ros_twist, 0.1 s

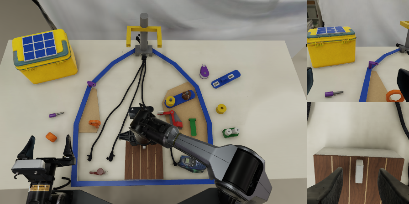R 209 9 107, 7 -2 -100, 2 -100 2, 40. L 185 299 202, 100 4 -9, 3 -100 -3, 99. Camera 9 14 857, 42 -5 -90, -2 -100 5

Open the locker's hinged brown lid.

right_twist: {linear: {x: -0.005, y: -0.003, z: -0.003}, angular: {x: 0.00, y: 0.00, z: 0.00}}
right_gripper: {position: 0.040}
left_twist: {linear: {x: 0.000, y: 0.000, z: 0.000}, angular: {x: 0.00, y: 0.00, z: 0.00}}
left_gripper: {position: 0.099}
